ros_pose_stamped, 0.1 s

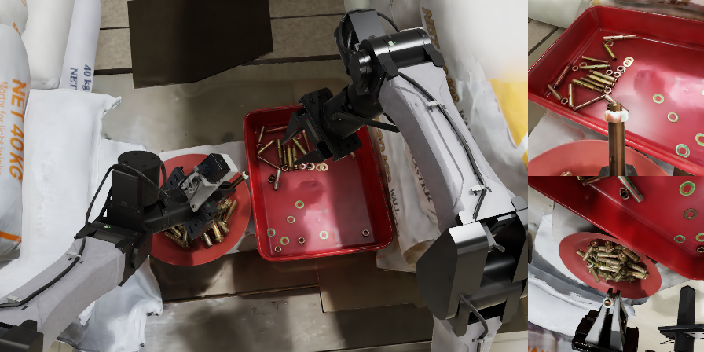R 404 -95 298, 2 59 -81, -85 -42 -32, 35. L 383 21 214, 43 -75 -50, -89 -44 -10, 9. Camera 52 -21 934, 44 -3 -90, -10 -99 -2
right_pose: {position: {x: 0.4037, y: -0.0945, z: 0.2976}, orientation: {x: -0.829, y: 0.466, z: 0.145, w: 0.274}}
right_gripper: {position: 0.0354}
left_pose: {position: {x: 0.3829, y: 0.0211, z: 0.2143}, orientation: {x: 0.724, y: -0.477, z: 0.444, w: 0.226}}
left_gripper: {position: 0.0095}

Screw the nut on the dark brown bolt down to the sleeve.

right_pose: {position: {x: 0.3940, y: -0.0937, z: 0.2996}, orientation: {x: -0.831, y: 0.461, z: 0.159, w: 0.267}}
right_gripper: {position: 0.0355}
left_pose: {position: {x: 0.3774, y: 0.0514, z: 0.2128}, orientation: {x: 0.796, y: -0.452, z: 0.362, w: 0.177}}
left_gripper: {position: 0.0000}
